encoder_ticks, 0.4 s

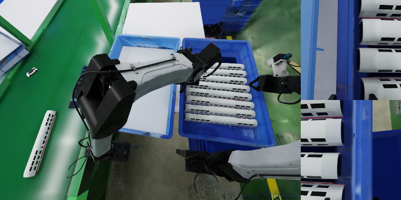R joints -38 105 72 -36 -19 -33, 360 -434 59, 47 6 -88, -1 -100 -8, 45. L joints -48 120 94 -41 -17 -45, 365 -101 65, 47 -8 -88, -2 -100 8, 34. Camera 52 4 536, 36 10 -93, 11 -99 -6
1618,3241,2866,1635,1826,1678,45,1501,3409,3117,1577,1852,1535,34

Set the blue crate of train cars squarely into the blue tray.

1618,3244,2865,1639,1826,1678,45,1501,3419,3116,1577,1852,1535,34
